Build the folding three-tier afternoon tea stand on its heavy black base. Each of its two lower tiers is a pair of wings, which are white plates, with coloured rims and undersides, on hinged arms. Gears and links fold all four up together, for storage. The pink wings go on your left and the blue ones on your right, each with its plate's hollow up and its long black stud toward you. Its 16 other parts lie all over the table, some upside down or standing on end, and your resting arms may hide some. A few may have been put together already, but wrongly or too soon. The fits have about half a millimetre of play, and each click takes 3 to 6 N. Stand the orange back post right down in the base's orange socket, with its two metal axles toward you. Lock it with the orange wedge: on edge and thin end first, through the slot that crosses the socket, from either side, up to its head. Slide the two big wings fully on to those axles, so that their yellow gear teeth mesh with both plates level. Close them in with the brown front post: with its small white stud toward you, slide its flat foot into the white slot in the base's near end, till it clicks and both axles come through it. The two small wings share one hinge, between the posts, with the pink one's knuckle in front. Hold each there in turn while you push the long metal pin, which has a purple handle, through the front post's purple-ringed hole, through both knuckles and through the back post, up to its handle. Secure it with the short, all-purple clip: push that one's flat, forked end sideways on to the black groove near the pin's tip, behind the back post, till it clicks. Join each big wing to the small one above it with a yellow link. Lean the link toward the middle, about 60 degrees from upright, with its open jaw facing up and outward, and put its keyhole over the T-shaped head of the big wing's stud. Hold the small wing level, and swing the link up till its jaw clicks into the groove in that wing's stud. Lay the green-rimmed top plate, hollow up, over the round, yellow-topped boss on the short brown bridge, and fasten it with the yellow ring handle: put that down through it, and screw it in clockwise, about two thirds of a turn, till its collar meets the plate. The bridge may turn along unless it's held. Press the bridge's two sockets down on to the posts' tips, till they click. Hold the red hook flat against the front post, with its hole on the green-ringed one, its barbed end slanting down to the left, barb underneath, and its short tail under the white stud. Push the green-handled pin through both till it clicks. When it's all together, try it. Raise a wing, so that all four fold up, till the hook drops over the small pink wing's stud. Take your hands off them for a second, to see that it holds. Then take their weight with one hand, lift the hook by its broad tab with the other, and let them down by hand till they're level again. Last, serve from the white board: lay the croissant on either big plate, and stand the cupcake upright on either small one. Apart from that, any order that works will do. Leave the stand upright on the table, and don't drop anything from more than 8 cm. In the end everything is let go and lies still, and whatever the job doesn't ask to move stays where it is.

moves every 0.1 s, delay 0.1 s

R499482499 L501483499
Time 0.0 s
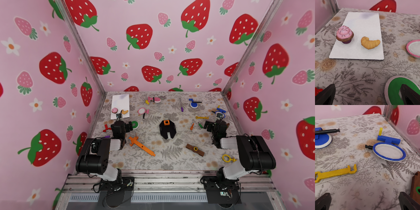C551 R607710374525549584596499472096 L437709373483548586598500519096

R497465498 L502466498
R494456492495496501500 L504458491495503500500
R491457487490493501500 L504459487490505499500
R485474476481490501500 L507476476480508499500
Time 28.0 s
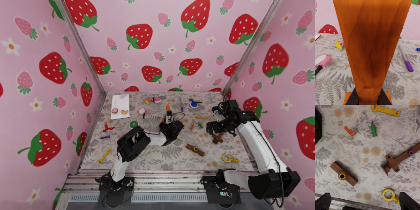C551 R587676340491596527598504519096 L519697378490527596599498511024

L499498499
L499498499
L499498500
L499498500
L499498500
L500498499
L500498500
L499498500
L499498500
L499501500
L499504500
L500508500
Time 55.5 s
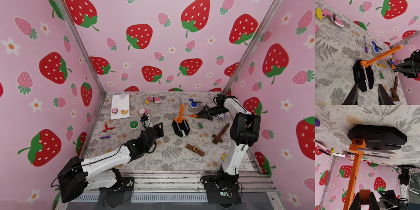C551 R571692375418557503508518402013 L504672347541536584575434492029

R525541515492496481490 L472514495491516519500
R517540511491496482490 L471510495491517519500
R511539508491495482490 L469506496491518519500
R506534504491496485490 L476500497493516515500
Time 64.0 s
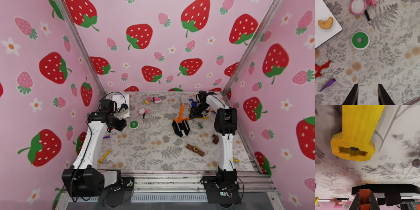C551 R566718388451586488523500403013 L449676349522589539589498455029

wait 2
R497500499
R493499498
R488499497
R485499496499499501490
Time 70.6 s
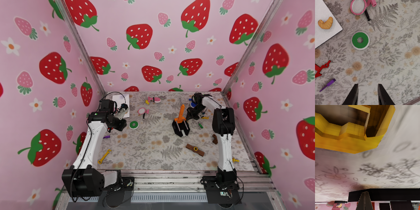C551 R559722386451586488523499403000 L449676349522589539589498455029

R497496498
R498496498
R498497498
R498497498
R498498499
R498498499
R498498499
R498498499
R498498499
R498498499
R498498499
R498498499
R498499499
R498499499
R498499500
hold
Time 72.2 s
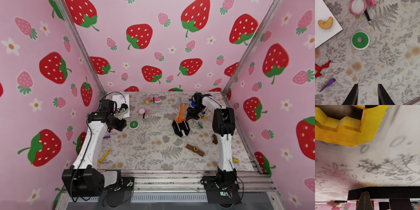C551 R559721386451586488523499403000 L449676349522589539589498455029

hold
R505499501 L514504505503503496505
R511500502 L528508510506507492505
R515500503500501500500 L535511513508509490500
R516500504502499499500 L542512514509510487500
R517501505504498498500 L545509517511510485500
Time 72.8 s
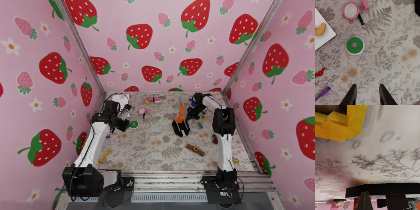C551 R560720385450585485524497403000 L455679351528587541586496450034

R518501507506497497500 L543506518512509485500
R517500506507496496500 L545505519513510485500
R517499505507495495500 L546504520513510484500
R517501504507495494500 L544504519512510485500
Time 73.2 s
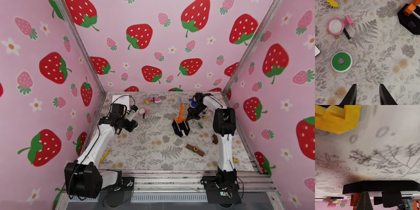C551 R560718384449585485528499404000 L467683355541580545580492441034

R519502503508494493500 L545506519512510484500
R520504501508493493500 L546506519512511484500
R521505502508493492500 L544505517512510484500
R523504502510492491500 L545504518513511484500
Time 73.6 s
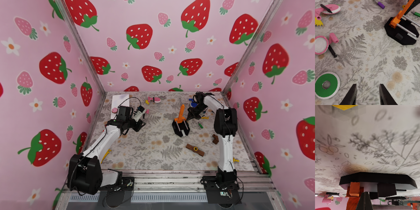C551 R560715382450585485534503406000 L480687359554570546573488433034

R525503502512490490500 L546502518514511483500
R525503502512490489500 L544501517513511484500
R526501504514488488500 L545500516513511484500
R527500503515486488500 L546499516514512483500
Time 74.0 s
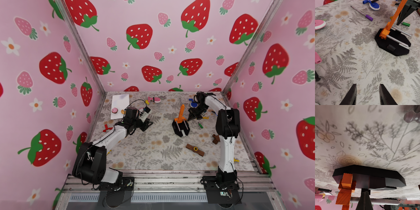C551 R561712379452586485542508410000 L492691364566559546565486425034

R528501503515486488500 L543499514514511484500
R529500503516485488500 L543500513514512484500
R529499504517485488500 L544498512514512483500
R528501505516486488500 L542496511514512484500
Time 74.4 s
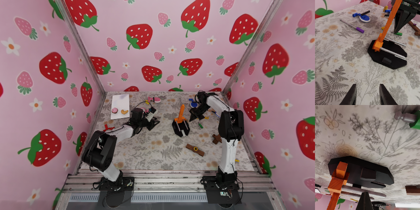C551 R563708375457589487555514417000 L504696369577546544555486418034

R528500505517485488500 L544496511514512483500
R528499506517484487500 L545491513516513482500
R528500506517485487500 L543487514516512483500
R528498507517485487500 L543486513517512483500
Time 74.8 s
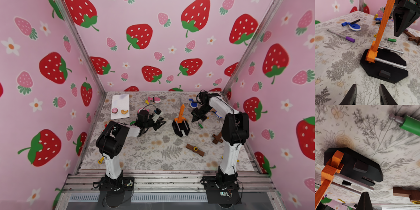C551 R565704371461592491567521429000 L516702373586533539545486412034

R528498505517485487500 L544487511517513482500
R528499507516486488500 L541489509516512483500
R529498507518485488500 L541494507514513484500
R530497507519484487500 L541494506514513484500
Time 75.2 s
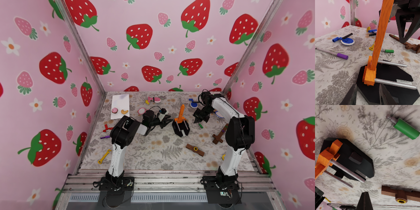C551 R568699367466594495578525442000 L529704378593517533535492407034

R529499509517487488500 L533491504513511486500
R530496510518485487500 L519491498509508490500
R531494509519483487500 L507490494506505494500
R532492505520481486500 L503490495504503496500
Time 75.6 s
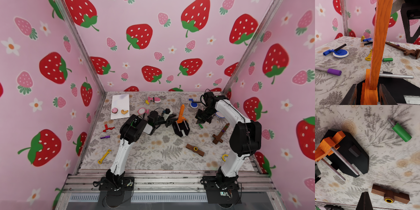C551 R570695363469595501587529459000 L538704381596505526526497404034

R532489504522480486500 L502493496503503497500
R533488506523480486500 L502496495502502497500
R534489507522480485500 L502496496502502498500
R533489508522480485500 L502498496
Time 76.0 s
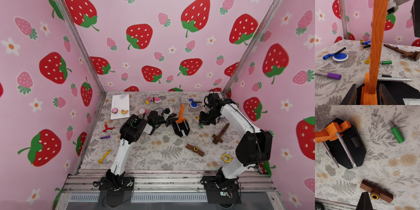C551 R573689357472595510594530483000 L538702381597502525525499403034

R533489508522479485500 L501501497
R532489507522479485500 L501502497
R532488507522480485500 L501503498
R531488508521481486500 L500504499
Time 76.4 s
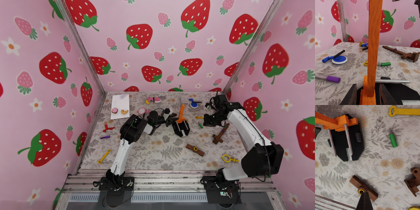C551 R577683352473594520596525510000 L539701380597500524524500403034

R529490510519484486500 L500503500
R527493512517487487500 L499503500
R522499514512491489500
R522500515511494490500
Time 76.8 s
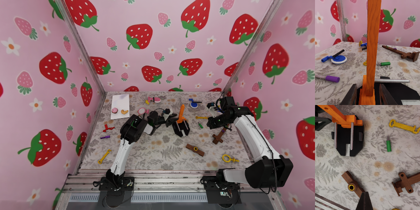C551 R580678349474592528594517531000 L539702380597501524524500403034

R521500515510495491500
R521498514510496492500
R521497513511496492500
R520497512510496493500
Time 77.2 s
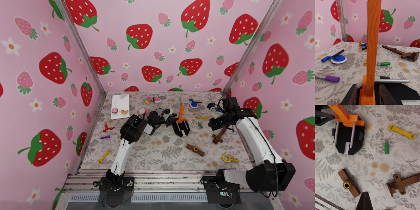C551 R582676348474591531591512540000 L539702380597501524524500403034

R520499512509496493500
R518501514508498493500
R517503515506500494500
R516505515505502494500
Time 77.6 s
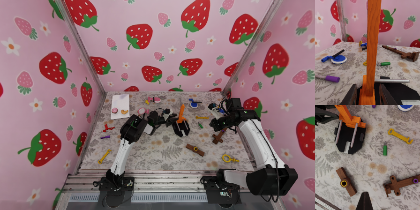C551 R582674347473590534588509546000 L539702380597501524524500403034

R517505516505503494500
R517505516504504495500
R517505517504504495500
R515504517505504495500
